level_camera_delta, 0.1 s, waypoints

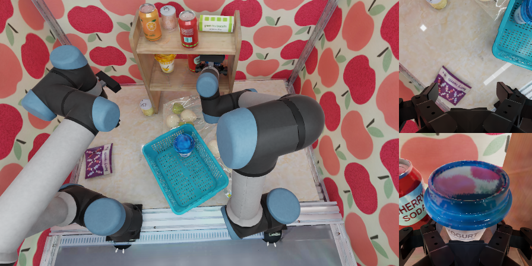R 51 715 730, 12 51 85, 99 0 -14, 68. L -350 668 419, -2 100 -2, 78 1 -63, 85. Camera 967, -1 88 47, 100 1 0

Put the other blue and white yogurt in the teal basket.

R499502501500500500499
